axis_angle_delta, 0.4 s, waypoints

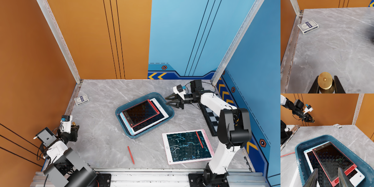R 383 -109 199, 4 97 -22, 100 -5 -1, 36. L 262 434 102, 84 -13 -52, -13 -99 3, 25. Camera -126 54 875, 64 0 -77, 0 -100 0

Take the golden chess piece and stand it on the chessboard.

right position: 0.0 2.4 -0.2; rotation: -0.72 -0.68 -0.14 1.0; gripper: 3.6
left position: 4.7 -15.7 3.2; rotation: -0.02 -0.16 -0.99 31.0; gripper: 2.1
